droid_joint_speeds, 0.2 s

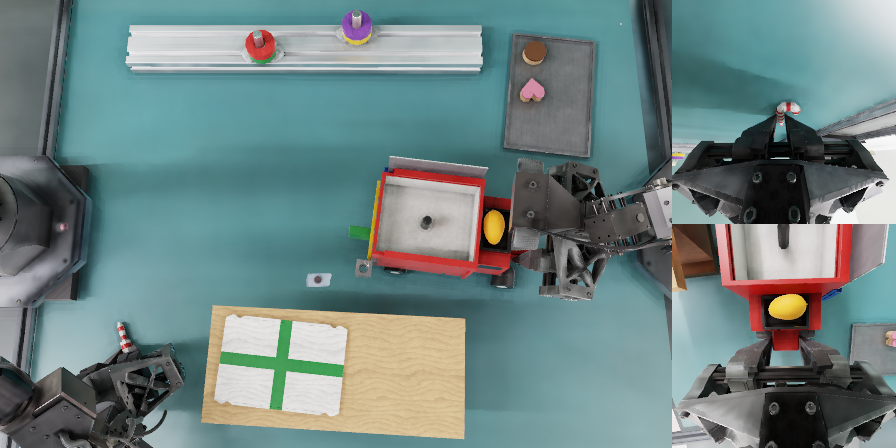R joints 8 -18 63 -13 22 27, -16 -209 49, 5 40 -91, 99 -13 0, 40. L joints -49 17 33 10 69 12, -161 290 12, 46 20 -87, -39 92 1, 11. Camera -167 -9 796, 23 4 -97, 1 -100 -4

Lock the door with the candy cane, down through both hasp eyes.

[0.00, 0.00, 0.00, 0.00, 0.00, 0.00, 0.67, 0.00, -0.04, -0.01, -0.01, 0.04, 0.00, 1.00]
